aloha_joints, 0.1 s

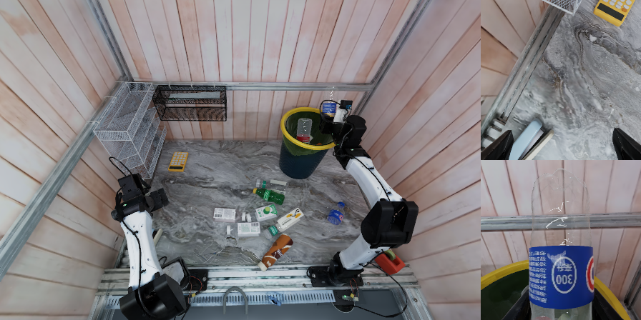R joints 0 97 85 8 -1 1, 543 -313 370, 100 0 -6, -1 -100 -3, 50. L joints 28 62 57 -54 1 1, 243 428 181, 48 23 -85, 45 -89 2, 90. Camera -110 87 895, 62 -2 -78, -3 -100 1
[0.484, 1.073, 1.003, -0.940, 0.014, 0.015, 0.99, -0.003, 1.690, 1.491, 0.137, -0.012, 0.022, 0.55]

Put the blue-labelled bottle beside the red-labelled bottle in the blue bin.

[0.484, 1.073, 1.003, -0.940, 0.014, 0.015, 1.00, -0.003, 1.695, 1.492, 0.123, -0.011, 0.023, 0.98]
